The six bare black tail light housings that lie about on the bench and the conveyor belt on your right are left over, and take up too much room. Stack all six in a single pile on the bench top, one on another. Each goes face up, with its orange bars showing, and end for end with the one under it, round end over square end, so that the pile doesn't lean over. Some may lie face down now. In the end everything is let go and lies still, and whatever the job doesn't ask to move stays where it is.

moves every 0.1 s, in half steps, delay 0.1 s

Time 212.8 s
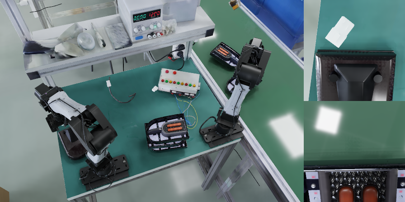C555 R628747462532592524556502417078 L410737385491598517586500550078

R493516489496496499500
R493516489496496499500
R493516489496496499500
R496514489496496499500
R495512491496496499500
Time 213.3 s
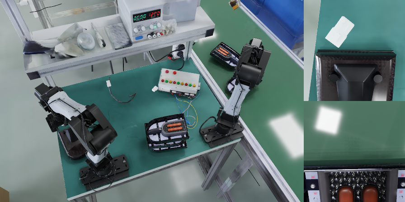C555 R628747462532592524556502417078 L410737385491598517586500550078

R495510491496496499500
R497508495
R498508493
R498508493
R498508493
R498508493
R496508492
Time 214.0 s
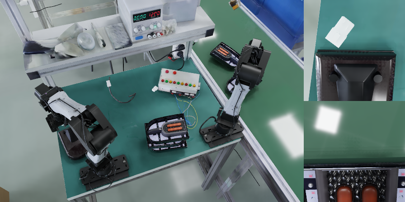C555 R628748461532592524556502417078 L410737385491598517586500550078

R497506495
R498502496
hold
hold
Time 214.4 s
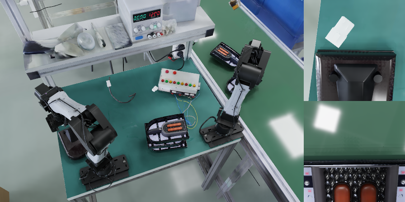C555 R628749461531592523557501418078 L410737385491598517586500550078

R500500497498500499460
R501500498498500499460
R501500498498500499460
R501500498498500499460
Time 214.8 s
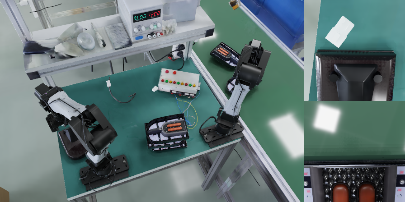C555 R628749461532592523557501418060 L410737385491598517586500550078

R500500497498500499460
R503470505503500497490
R507438511508500493490
R475416503506484492490
R442394499508468491490
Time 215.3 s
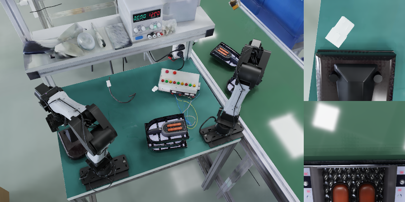C555 R627747460531593522557500418060 L410737385491598517586500550078

R418398493506458489490
R412414488503456493490
R430440484499462494490
R431452480498464496490
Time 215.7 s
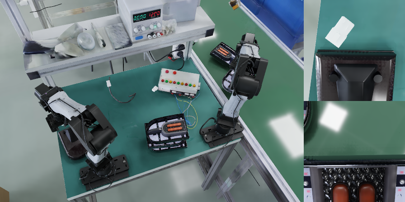C555 R616735459529591530573499431060 L410737385491598517586500550078

R425454481500462497490
R431454483501464498490
R427456479501464498490
R425458475501462498490
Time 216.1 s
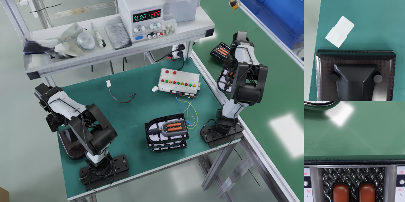C555 R604730456524591533585497448060 L410737385491598517586500550078

R432462479501466498490
R431458477504464498490
R429458476503462500490
R437460480506466499490
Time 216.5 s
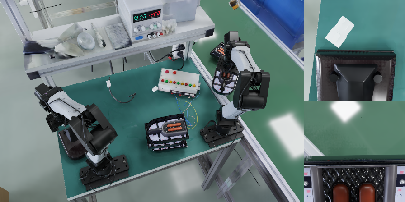C555 R594727453519592535593495464060 L410737385491598517586500550078

R435456478507466501490
R431452477507462501490
R438454481507468501490
R437450480507466503490
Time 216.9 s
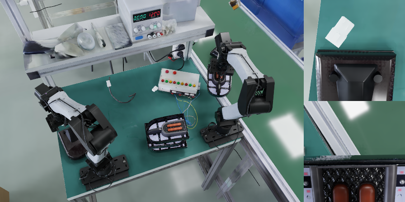C555 R582724448511592538599494486060 L410737385491598517586500550078

R432450476507464503490
R442454479507468503490
R438452475507464503490
R436450471506462505490
